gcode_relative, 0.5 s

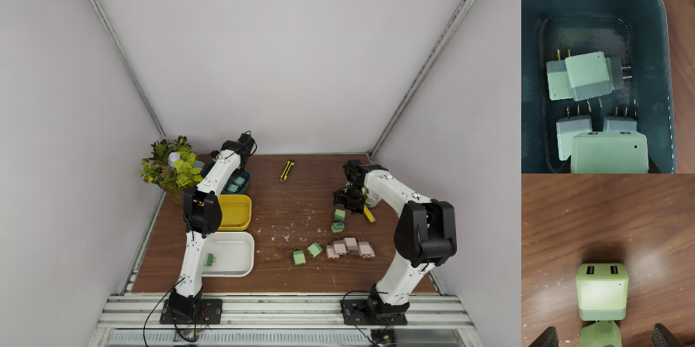R 350 -284 66, -1 0 -100, -37 -93 1, 65. L 521 208 123, 37 34 -87, 87 -46 19, 40. Camera -49 58 799, 64 2 -77, 0 -100 -2

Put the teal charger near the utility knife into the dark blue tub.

T1 G91 G1 X-1.1 Y-0.1 Z-0.2 A0.0 B0.0 C0.0 S65.7
T2 G91 G1 X-0.1 Y-0.8 Z-0.6 A0.0 B0.0 C0.0 S19.5
